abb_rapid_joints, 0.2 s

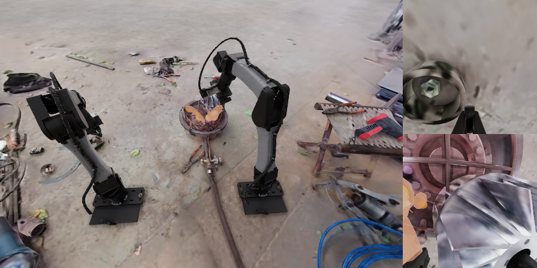R joints 21 115 118 -73 0 -90, 424 -148 210, 32 12 -94, 88 33 34, 88. L joints 30 107 78 -57 5 -6, 316 477 66, 10 -4 -99, 59 -81 9, 9. Camera -256 0 715, 65 -7 -76, -7 -100 3
T_ROB_R: MoveAbsJ [21.0,114.7,117.9,-73.4,0.2,-89.9], vmax, fine, tool0;
T_ROB_R: g_MoveTo 88.3;
T_ROB_L: MoveAbsJ [30.3,107.4,78.0,-56.8,5.2,-6.0], vmax, fine, tool0;
T_ROB_L: g_MoveTo 9.0;

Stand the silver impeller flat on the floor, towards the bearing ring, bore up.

T_ROB_R: MoveAbsJ [20.8,114.9,116.3,-71.7,0.1,-90.2], vmax, fine, tool0;
T_ROB_R: g_MoveTo 78.0;
T_ROB_L: MoveAbsJ [36.9,101.5,72.2,-53.2,9.7,1.8], vmax, fine, tool0;
T_ROB_L: g_MoveTo 2.1;
